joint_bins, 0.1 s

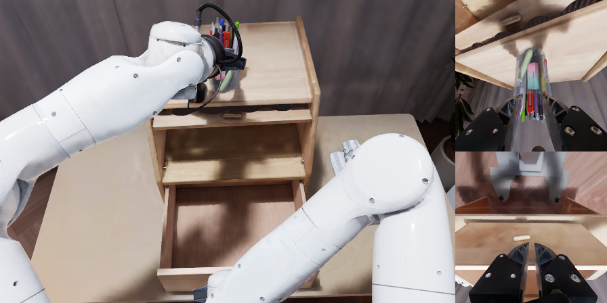R joints 18 -82 -32 -133 -10 37 64, 248 15 139, 38 1 -93, -3 100 -1, 8. L joints -32 -62 16 -83 40 -32 -42, 627 28 479, 78 -22 -58, 28 96 1, 29. Camera 9 -3 983, 58 2 -81, 0 -100 -3

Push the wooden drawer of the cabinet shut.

129 130 126 132 126 122 126 23 127 128 128 128 127 127 128 84
